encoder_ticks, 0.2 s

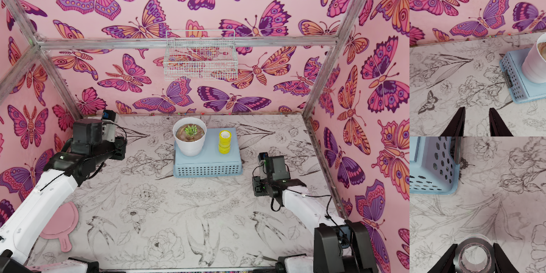R joints 7 75 38 -20 0 0, 313 -266 70, 53 7 -84, 12 -99 -1, 44. L joints -13 73 67 -31 -2 -1, 379 228 258, 78 -14 -61, -18 -98 0, 30. Camera -125 -51 892, 63 -1 -77, -2 -100 0
2122,2902,2479,1819,2047,2048,44,1905,2878,2810,1694,2025,2033,30

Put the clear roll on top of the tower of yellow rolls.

2168,2935,2667,1649,2061,2073,33,1905,2878,2810,1694,2025,2033,31
